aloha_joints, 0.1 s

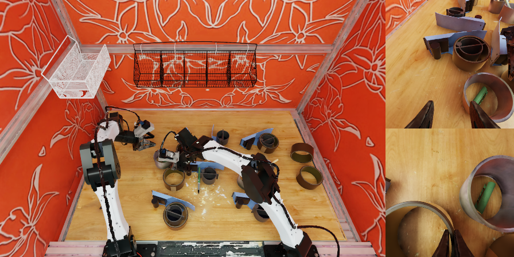R joints 47 138 116 -42 -23 -38, 341 157 48, 0 57 -82, 100 1 0, 7. L joints 12 128 101 -60 58 86, 456 260 102, 22 -82 -53, -97 -26 0, 45. Camera -126 68 894, 64 0 -77, 0 -100 0
[0.209, 2.227, 1.758, -1.043, 1.006, 1.499, 0.49, 0.814, 2.405, 2.030, -0.729, -0.401, -0.664, 0.08]

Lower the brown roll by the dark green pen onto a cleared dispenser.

[0.209, 2.227, 1.758, -1.043, 1.006, 1.499, 0.49, 0.814, 2.401, 2.032, -0.735, -0.401, -0.661, 0.00]
